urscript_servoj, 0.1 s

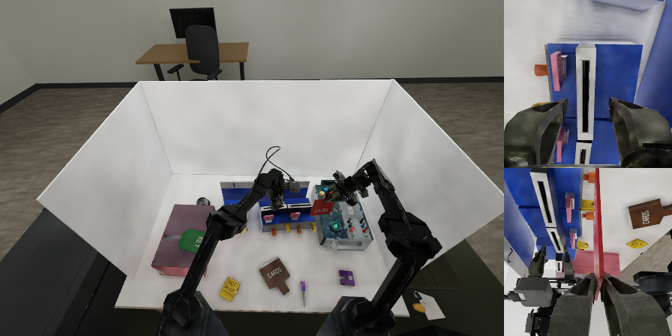R joints -12 14 -1 -143 -91 -114, 400 -233 277, -10 63 -77, -99 -16 0, 3. L joints -34 47 -39 -1 82 46, 462 -24 148, -1 1 -100, 99 16 -1, 47. Camera -123 36 1010, 69 4 -72, 3 -100 -3
servoj([-0.2079, 0.2511, -0.0199, -2.5033, -1.5918, -1.9882]) # right
rq_move(244) # right
servoj([-0.5983, 0.8230, -0.6847, -0.0166, 1.4320, 0.7977]) # left
rq_move(76) # left

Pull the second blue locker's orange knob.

rq_move(255) # right
servoj([-0.6149, 0.8236, -0.6989, -0.0188, 1.4340, 0.7911]) # left
rq_move(74) # left
